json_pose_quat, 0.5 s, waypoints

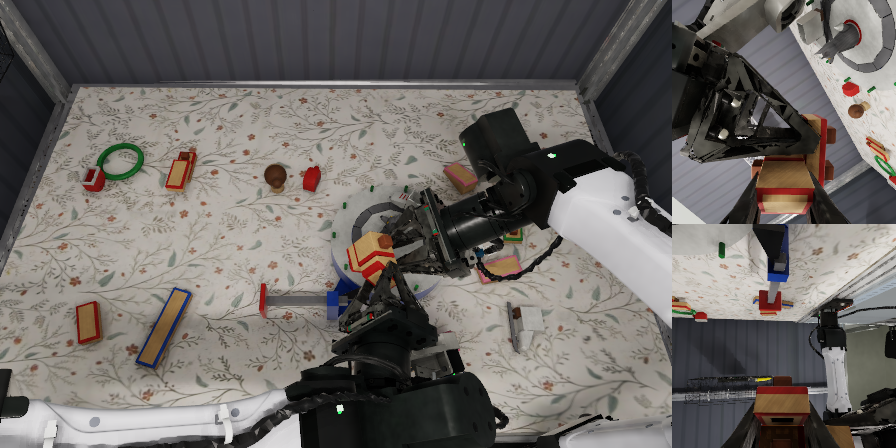R 238 -72 199, -16 83 -53, -98 -18 1, 31. L 201 -63 228, 97 -10 -22, -12 58 -81, 31. Camera 3 4 709, 49 -2 -87, -1 -100 2
{"right": {"position": [0.238, -0.072, 0.199], "rotation": [0.306, -0.671, 0.561, 0.375], "gripper": 0.031}, "left": {"position": [0.201, -0.063, 0.228], "rotation": [0.535, -0.329, 0.708, -0.323], "gripper": 0.031}}

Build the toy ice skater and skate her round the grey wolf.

{"right": {"position": [0.243, -0.076, 0.185], "rotation": [0.291, -0.680, 0.573, 0.353], "gripper": 0.046}, "left": {"position": [0.201, -0.060, 0.244], "rotation": [0.540, -0.342, 0.691, -0.337], "gripper": 0.000}}
